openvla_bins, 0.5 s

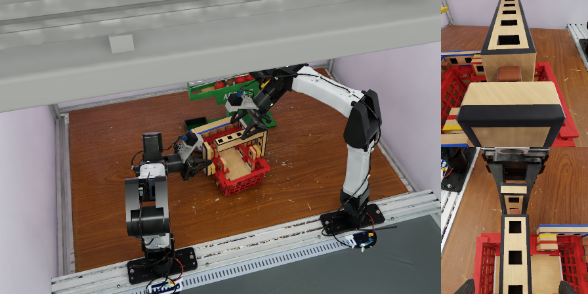R 57 -57 1287, -64 69 33, -42 -68 60, 71. L -45 36 1314, 88 -12 46, 41 68 -60, 31. Camera 1164, 1 -67 -74

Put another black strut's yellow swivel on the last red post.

129 129 129 127 131 128 200 129 128 128 128 128 128 0
